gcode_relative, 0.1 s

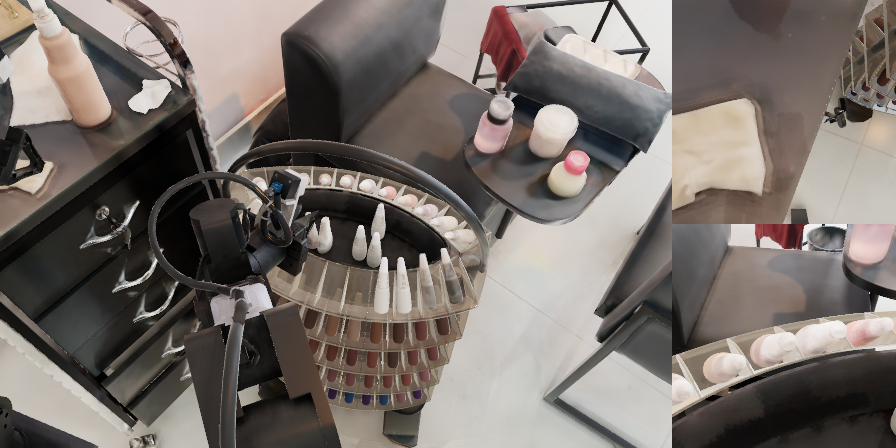R 438 -31 804, 92 -21 -35, -22 -98 1, 23. L 278 281 996, 45 1 -89, 2 -100 0, 92. Camera 6 -242 1522, 51 19 -84, 35 -94 0

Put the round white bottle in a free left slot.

T1 G91 G1 X0.0 Y0.0 Z0.0 A0.0 B0.0 C0.0 S21.7
